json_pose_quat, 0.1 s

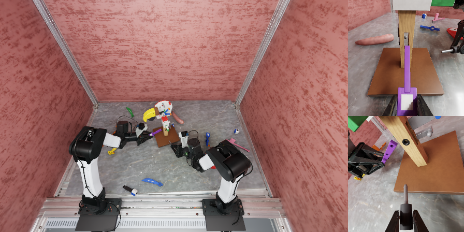R 317 -58 61, 56 72 -41, 49 -69 -54, 14. L 396 95 60, 30 -89 -33, -95 -33 1, 23. Camera -124 -60 889, 64 0 -77, 0 -100 0
{"right": {"position": [0.317, -0.058, 0.061], "rotation": [0.378, -0.832, -0.116, -0.388], "gripper": 0.014}, "left": {"position": [0.396, 0.095, 0.060], "rotation": [0.340, 0.665, -0.470, 0.469], "gripper": 0.023}}

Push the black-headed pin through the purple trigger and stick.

{"right": {"position": [0.336, -0.053, 0.083], "rotation": [0.392, -0.816, -0.058, -0.422], "gripper": 0.000}, "left": {"position": [0.396, 0.094, 0.060], "rotation": [0.340, 0.666, -0.470, 0.469], "gripper": 0.000}}
